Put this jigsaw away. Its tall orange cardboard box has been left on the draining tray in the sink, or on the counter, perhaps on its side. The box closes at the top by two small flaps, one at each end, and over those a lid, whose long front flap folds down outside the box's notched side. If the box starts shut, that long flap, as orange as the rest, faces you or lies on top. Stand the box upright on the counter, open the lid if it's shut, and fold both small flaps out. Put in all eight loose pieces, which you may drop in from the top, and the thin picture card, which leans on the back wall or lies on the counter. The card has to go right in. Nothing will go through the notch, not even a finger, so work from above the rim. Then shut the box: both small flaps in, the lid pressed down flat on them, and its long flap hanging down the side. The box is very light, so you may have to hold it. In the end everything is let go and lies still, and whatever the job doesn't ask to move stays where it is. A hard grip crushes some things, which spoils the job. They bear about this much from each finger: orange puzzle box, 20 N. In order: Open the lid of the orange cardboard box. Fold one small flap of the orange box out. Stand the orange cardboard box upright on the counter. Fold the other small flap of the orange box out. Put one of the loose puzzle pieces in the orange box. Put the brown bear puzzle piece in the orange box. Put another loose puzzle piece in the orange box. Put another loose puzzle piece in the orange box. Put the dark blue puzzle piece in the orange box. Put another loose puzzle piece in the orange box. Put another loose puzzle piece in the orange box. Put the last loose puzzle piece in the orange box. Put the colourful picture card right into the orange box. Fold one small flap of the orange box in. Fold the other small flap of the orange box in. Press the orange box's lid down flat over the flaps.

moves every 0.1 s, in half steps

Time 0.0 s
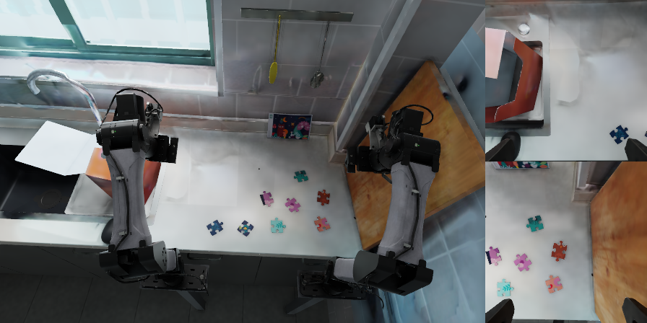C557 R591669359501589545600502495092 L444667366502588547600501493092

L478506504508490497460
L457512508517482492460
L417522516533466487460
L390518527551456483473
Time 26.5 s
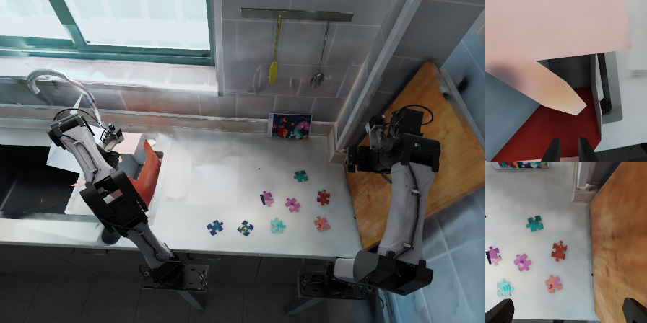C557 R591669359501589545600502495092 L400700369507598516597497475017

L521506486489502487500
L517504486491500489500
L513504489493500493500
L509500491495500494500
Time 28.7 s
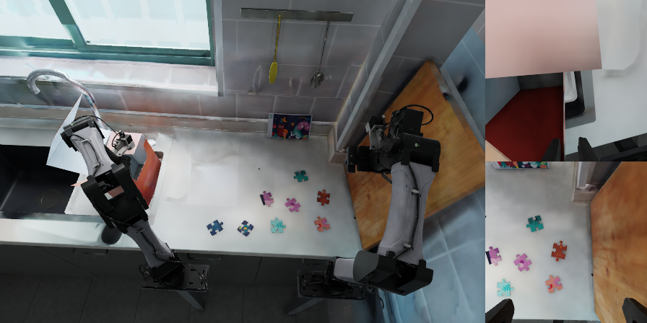C557 R591669359501589545600502495092 L410708367520598505596481481017

L499540512501498508500
L497526512503498510500
L495520511503498510500
L497512508501498508500
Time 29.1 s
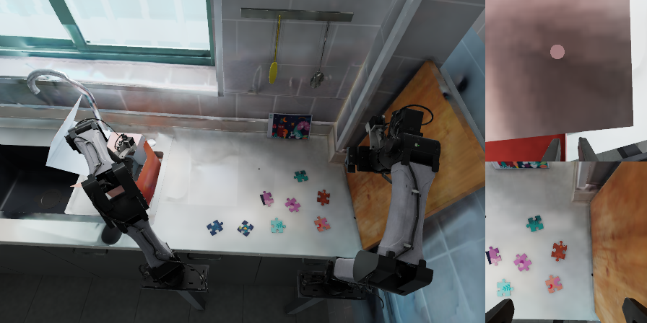C557 R591669359501589545600502495092 L410711367520598505597482481017

L497510506501498508500
L497510506501498508500
L497510506501498508500
L496508504501500508500
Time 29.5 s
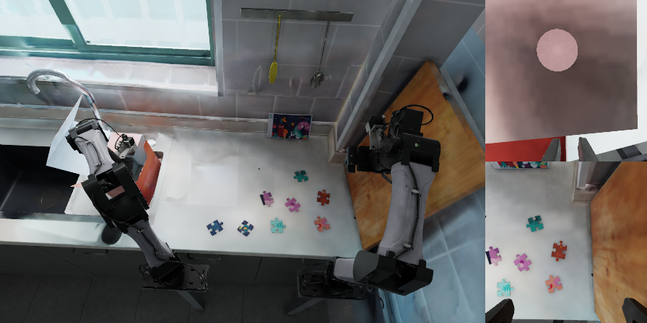C557 R591669359501589545600502495092 L410712368519598505597482482017

L496508502501500506500
L496508502
L496506502
L496504502501500506491
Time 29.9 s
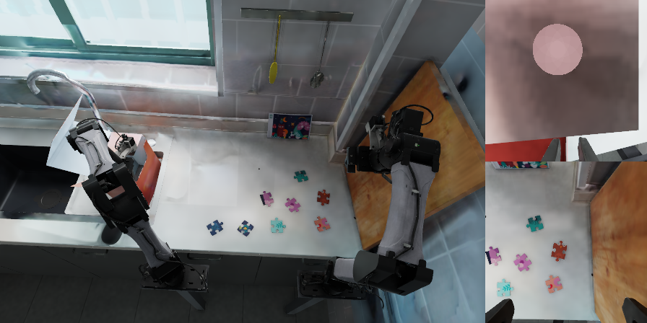C557 R591669359501589545600502495092 L410712368519598506597483483014

L496500502501500506491
L496500500500502504495
hold
hold
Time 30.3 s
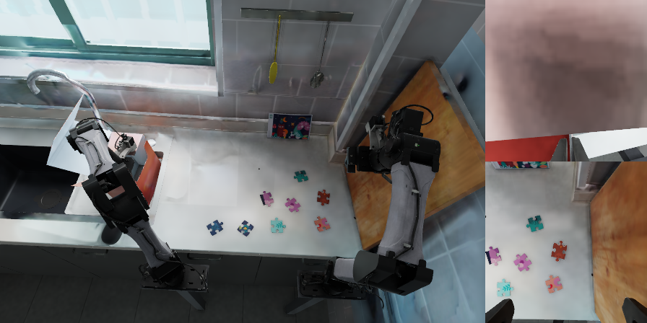C557 R591669359501589545600502495092 L410712368518598506597484483005

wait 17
L498496500
L498492500
L496484500
L494476501
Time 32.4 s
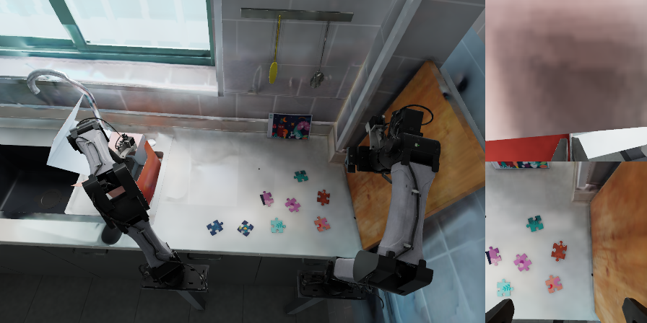C557 R591669359501589545600502495092 L410712368517598506597484482005

L492466501
L490460501
L494462497
L497470490495496494500
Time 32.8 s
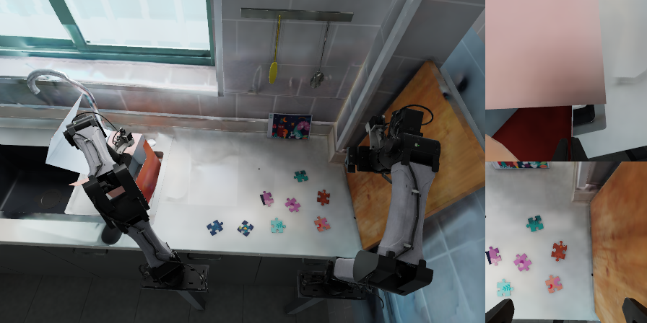C557 R591669359501589545600502495092 L408707370513599509597489479005

L501482486491494493500
L503492486491494493500
L503496486491494493500
L503498486491494493500
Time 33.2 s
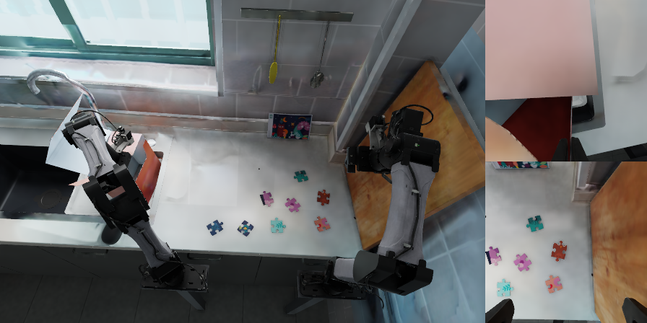C557 R591669359501589545600501495092 L408706370513599509597489479005

L503498486491494493500
L503498488491494493500
L501498490493496493500
L501500494495496494500
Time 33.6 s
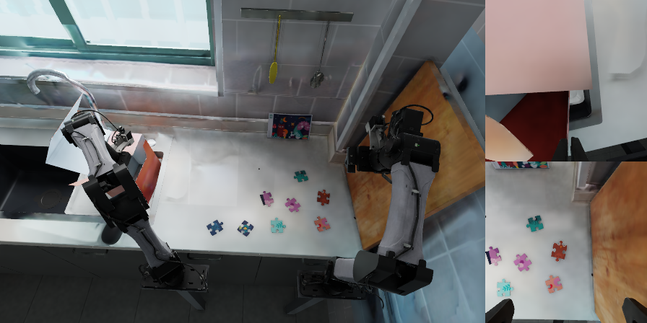C557 R591669359501589545600501495092 L408705369515599507597487480005

L499502494498496496500
hold
hold
hold
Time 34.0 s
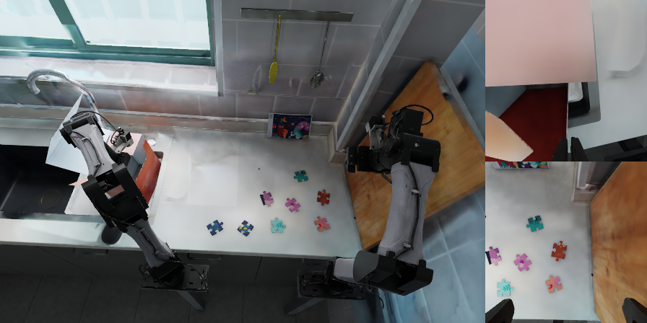C557 R591669359501589545600501495092 L408705368516599506597486481005

hold
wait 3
L502500502500500500512
L502500502500500500512
L502500502500500500507
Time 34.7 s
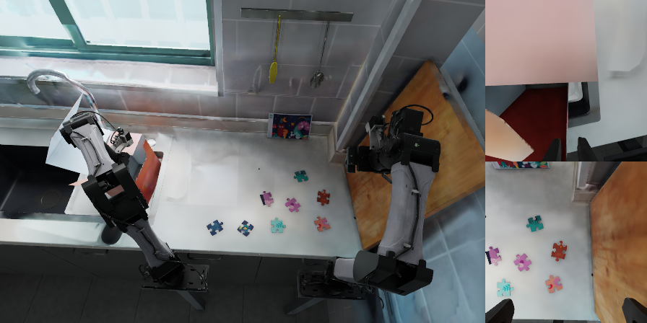C557 R591669359501589545600501495092 L408705368516599506597486481016

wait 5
L502510502
L502518500500502500500
L502528498
L502536498502504500500
L500538502
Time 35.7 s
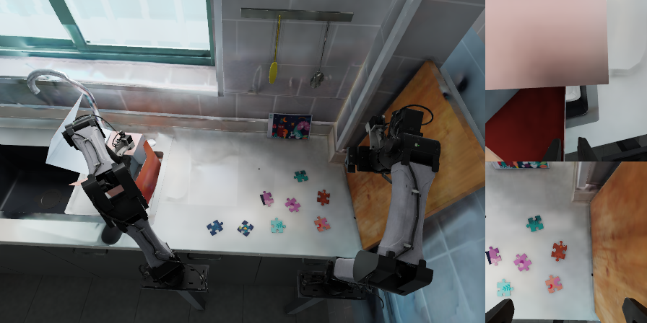C557 R591669359501589545600501495092 L409709367518598503597483482016

L497534506506506503500
L497522508506506503500
L497510508506504503500
L497506506506504503500
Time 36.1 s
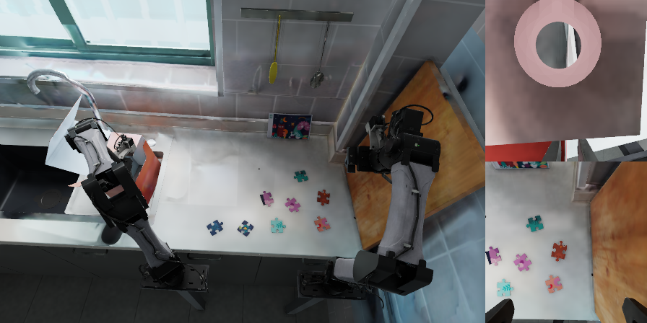C557 R591669359501589545600501495092 L409712367518598503597483482016

L497506506506504503500
L497506506506504503500
L497506506506504503500
L496504504506504503500
L498504504504504504500
L498504504504504502500
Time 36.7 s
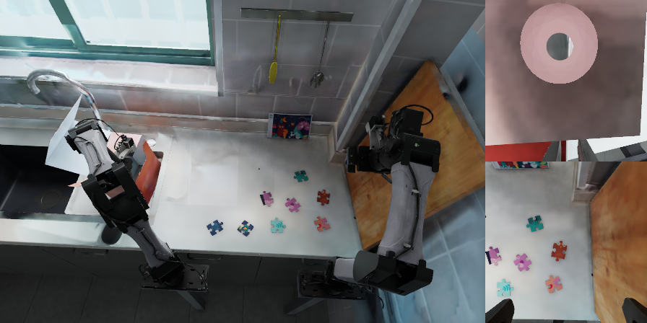C557 R591669359501589545600501495092 L409712367517598504597484482016

L498504502
L498504502504504502490
L498504502502504502490
L500502502
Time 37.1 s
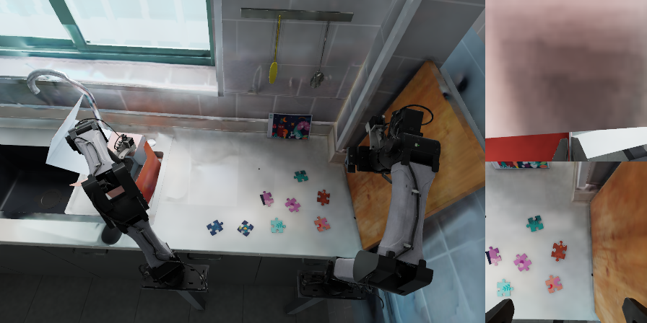C557 R591669359501589545600501495092 L409712368517598506597485480004

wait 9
L500498498
L498494498
L496486498
L494478501
L492468501
L492458501
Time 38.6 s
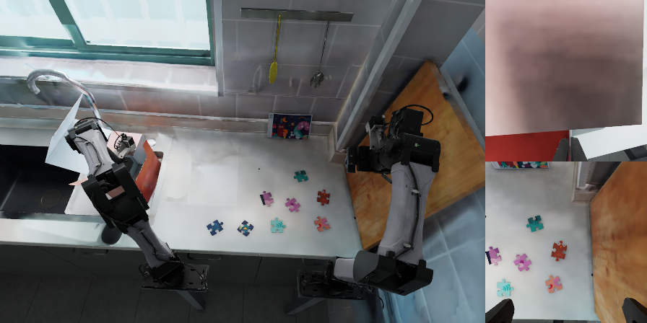C557 R591669359501589545600501495092 L408711368516599507597486479004

L492456499
L495458492
L497468488494500497500
L499474486494498497500
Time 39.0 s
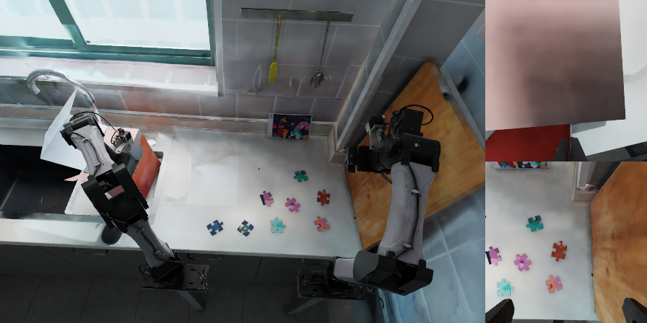C557 R591669359501589545600501495092 L407706370515599508597487478004

L501480486494498497500
L501484488494498497500
L499484490
L497484492
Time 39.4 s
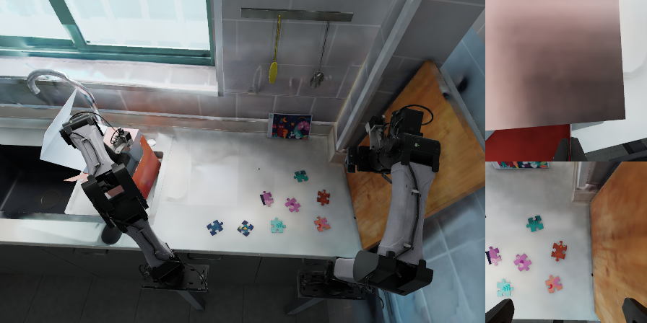C557 R591669359501589545600501495092 L407706369516599507597486478004

L497484492
L499488492
L501494492
L501498494
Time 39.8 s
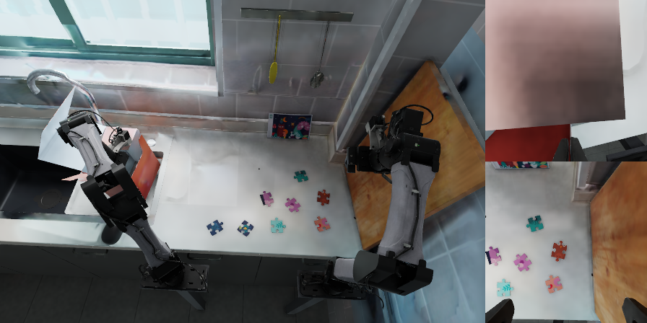C557 R591669359501589545600501495092 L407704368516598506597485479004

hold
hold
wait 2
L498494502502500502500
L498486502504500504500
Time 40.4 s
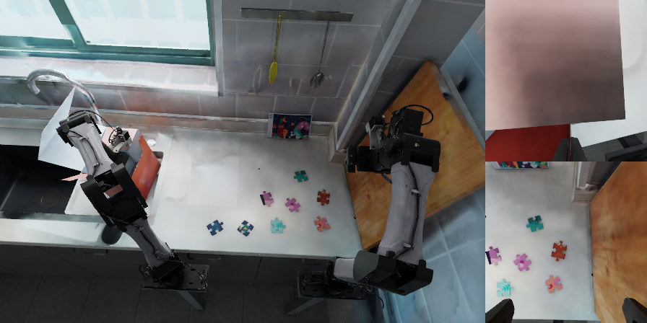C557 R591669359501589545600501495092 L407704368517598506597485479004

L498478502507500505500
L498470500509500505500
L500464500511500507500
L500456498513500509500
